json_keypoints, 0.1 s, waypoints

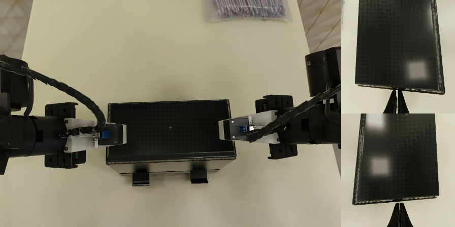R 273 -116 175, 25 55 -80, 95 2 31, 3. L 273 145 173, 25 -54 -80, -95 2 -31, 4. Camera 109 35 670, 37 -4 -93, -5 -100 2
{"right": {"points": [242.3, -181.4, 270.7, 261.8, -116.1, 171.2, 283.6, -115.7, 178.4]}, "left": {"points": [243.1, 210.2, 269.7, 260.9, 145.3, 169.6, 284.2, 144.7, 177.1]}}

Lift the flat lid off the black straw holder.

{"right": {"points": [242.7, -182.6, 270.1, 266.1, -119.5, 170.1, 286.9, -119.7, 177.3]}, "left": {"points": [241.5, 211.4, 271.2, 264.1, 148.7, 170.7, 286.6, 148.7, 178.6]}}
